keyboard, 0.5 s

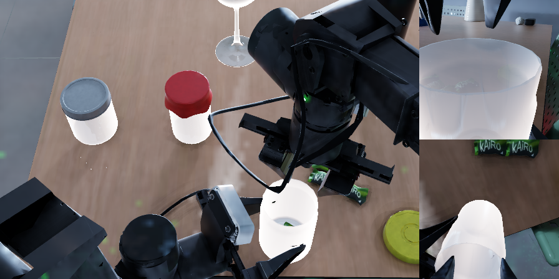R 86 573 347, -1 100 4, 89 3 -46, 36. L 60 654 331, 92 4 39, 39 1 -92, 71. Camera 705, -4 81 59, 100 5 0

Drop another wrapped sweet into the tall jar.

R> d65 f8 w46 i8 q42 l2 L> x41
